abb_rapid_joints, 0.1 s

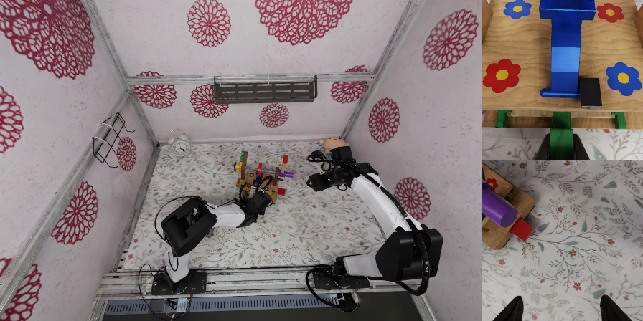R joints 4 80 68 -51 -11 -15, 330 -252 188, 45 21 -87, 38 -93 -3, 61. L joints -54 108 55 3 -28 -30, 326 -5 56, 72 -19 -67, -24 -97 2, 16. Camera -133 65 891, 64 -1 -77, -3 -100 -1
T_ROB_R: MoveAbsJ [3.5,79.6,67.8,-50.9,-11.2,-15.3], vmax, fine, tool0;
T_ROB_R: g_MoveTo 60.7;
T_ROB_L: MoveAbsJ [-53.7,108.4,55.4,3.2,-27.6,-30.0], vmax, fine, tool0;
T_ROB_L: g_MoveTo 16.2;

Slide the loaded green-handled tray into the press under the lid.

T_ROB_R: g_MoveTo 59.6;
T_ROB_L: MoveAbsJ [-53.1,109.2,57.1,2.7,-27.9,-29.7], vmax, fine, tool0;
T_ROB_L: g_MoveTo 0.0;
